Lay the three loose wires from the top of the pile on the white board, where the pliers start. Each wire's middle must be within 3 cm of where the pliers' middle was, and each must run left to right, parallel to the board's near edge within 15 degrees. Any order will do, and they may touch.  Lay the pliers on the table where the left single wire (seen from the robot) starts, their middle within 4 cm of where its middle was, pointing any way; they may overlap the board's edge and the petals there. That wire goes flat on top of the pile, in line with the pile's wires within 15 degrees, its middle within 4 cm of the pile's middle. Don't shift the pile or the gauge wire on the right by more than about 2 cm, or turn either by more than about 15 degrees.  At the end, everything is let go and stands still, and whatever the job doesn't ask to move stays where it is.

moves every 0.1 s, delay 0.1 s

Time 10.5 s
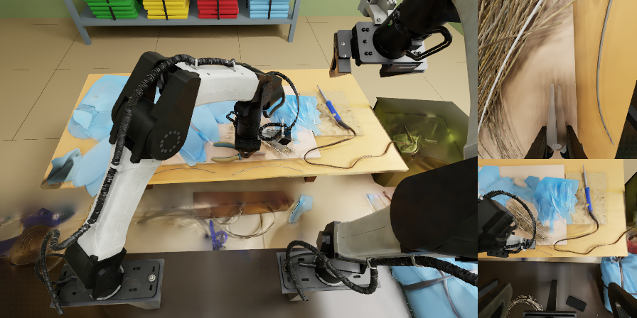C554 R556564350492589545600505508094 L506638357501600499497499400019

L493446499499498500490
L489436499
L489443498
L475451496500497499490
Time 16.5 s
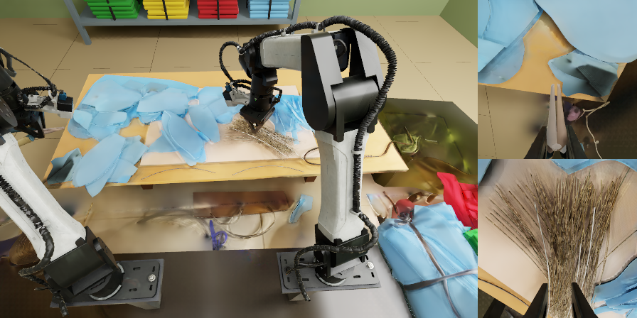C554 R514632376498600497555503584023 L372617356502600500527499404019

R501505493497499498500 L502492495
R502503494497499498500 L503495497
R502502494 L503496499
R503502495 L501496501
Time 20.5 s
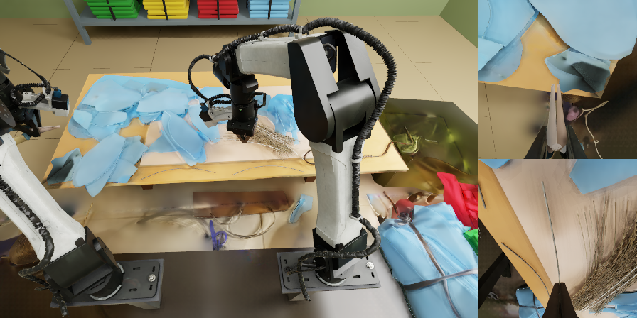C554 R502629359508599490517509598001 L372615355504600499526498404019

R486502500505485507500
R489505505506485508500
R488501509507488508500
R487500510507491508500
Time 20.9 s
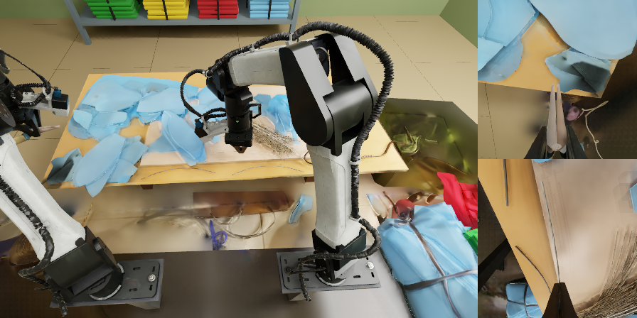C554 R501634356509599489503511599001 L372615355504600499526498404019

R487500511506495508500
R488500510506497507500
R489501509505498507500
R490503508505498506500
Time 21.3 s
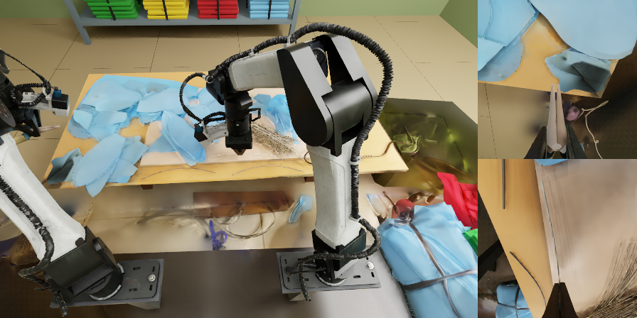C554 R501636356508599491499509600001 L372615355504600499526498404019

R490503508504498506500
R490504508504498506500
R490502508504499506500
R491502507503499505500
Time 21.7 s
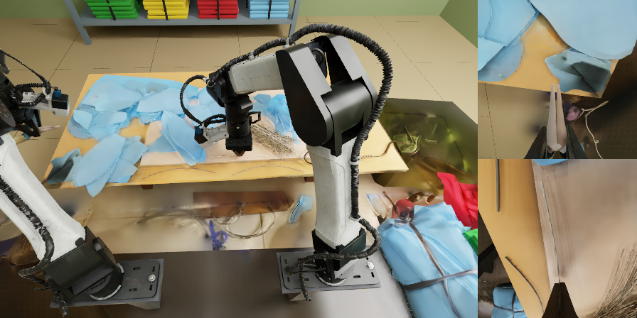C554 R500638357507599493498508600001 L372615355504600499526498404019

R491500507503499505500
R491499507503500505500
R491499506502500505500
R491499506502500505500
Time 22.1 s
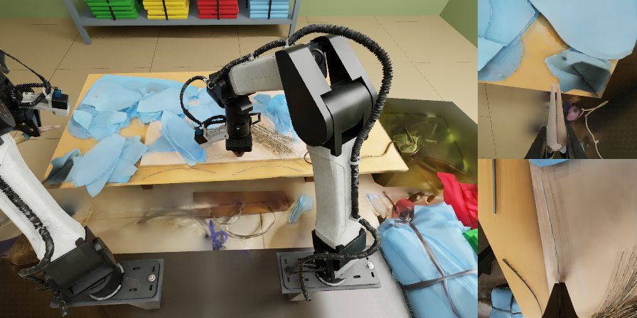C554 R500638357506600494497506600001 L372615355504600499526498404019

R492499505502500504500
R494499504501500503500
R496498502
R498498501
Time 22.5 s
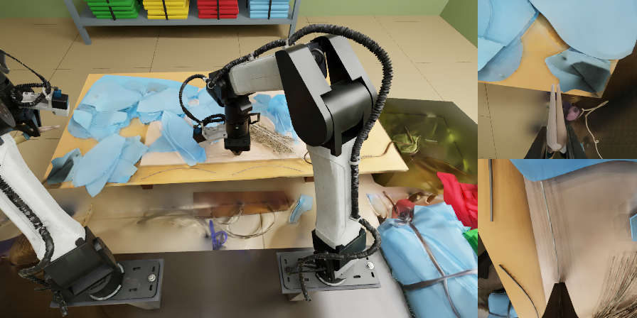C554 R498638358503600495497505600001 L372615355504600499526498404019

R499499501
R499499501
R500499501
R500499501
R500499501
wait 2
R500499501
hold
R504500501
R509501500
R509501500501500500518
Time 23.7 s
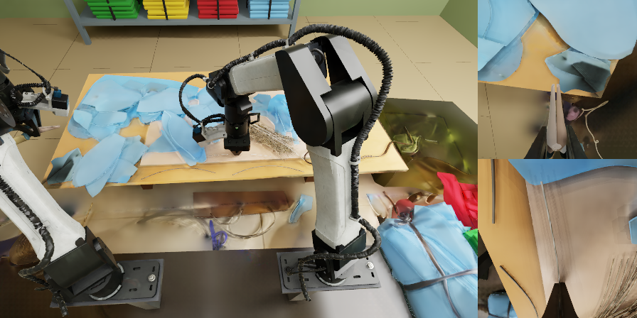C554 R498638358503600495496505600001 L372615355504600499526498404019

R508501499500500500518
R507499499500501500513
R507498500
R507498500
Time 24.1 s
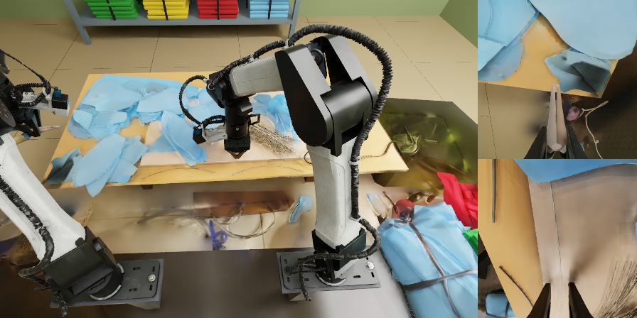C554 R498639358503600495495506600017 L372615355504600499526498404019

R507498500
R506482500
R503464500
R506452500501507500500
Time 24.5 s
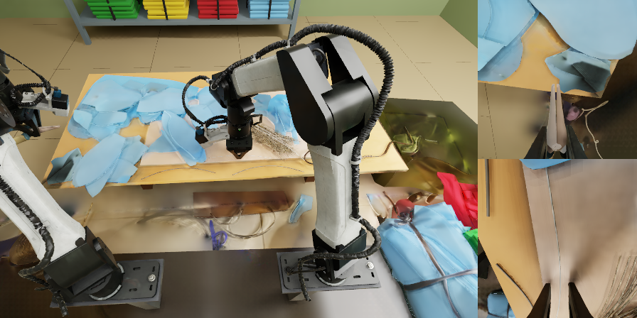C554 R500638358503600494497506600017 L372615355504600499526498404019

R510444501501515500500
R526456501500521500500
R540472499498526499500
R534486496497520498500
